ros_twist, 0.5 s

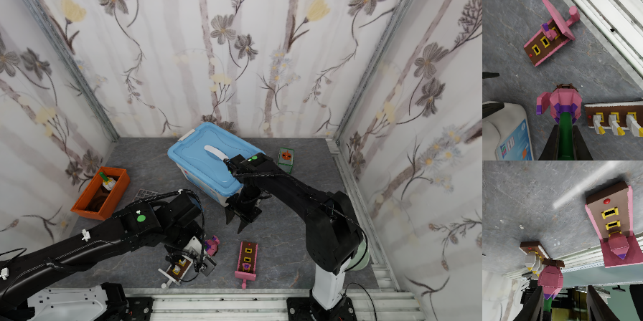R 218 -44 139, -37 35 -86, -64 -77 -4, 43. L 148 56 160, 8 -37 -93, -68 66 -32, 14. Camera -57 -60 803, 63 -1 -77, 0 -100 1

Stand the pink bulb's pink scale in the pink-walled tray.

right_twist: {linear: {x: -0.016, y: 0.036, z: -0.003}, angular: {x: -0.03, y: 0.10, z: -0.06}}
right_gripper: {position: 0.044}
left_twist: {linear: {x: 0.000, y: 0.000, z: 0.000}, angular: {x: 0.00, y: 0.00, z: 0.00}}
left_gripper: {position: 0.000}
